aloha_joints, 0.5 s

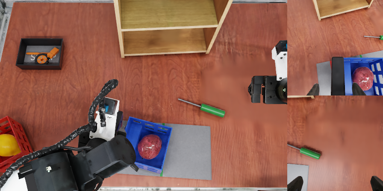R joints -2 74 71 -62 -1 -2, 300 -311 211, 42 0 -91, 1 -100 0, 93. L joints -67 63 57 -51 -35 -41, 193 95 221, 69 -19 -69, -26 -97 0, 45. Camera 22 22 855, 37 0 -93, 0 -100 0
[-1.162, 1.104, 0.999, -0.888, -0.602, -0.722, 0.48, -0.031, 1.293, 1.242, -1.076, -0.010, -0.033, 0.99]

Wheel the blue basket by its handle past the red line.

[-1.148, 1.126, 1.005, -0.875, -0.568, -0.696, 0.47, -0.031, 1.293, 1.242, -1.076, -0.010, -0.033, 1.00]
